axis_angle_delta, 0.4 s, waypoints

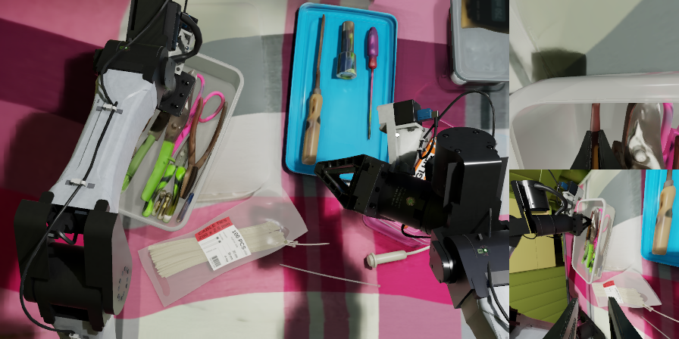R 329 -68 181, 37 75 -55, -3 -58 -81, 32. L 485 186 19, 19 8 -98, -38 -91 -15, 8. Camera 227 27 861, 15 0 -99, 2 -100 0

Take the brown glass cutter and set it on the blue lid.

right position: 0.0 0.0 0.0; gripper: 3.2
left position: -1.6 -0.7 6.1; rotation: -0.65 0.72 0.25 1.4; gripper: 0.0
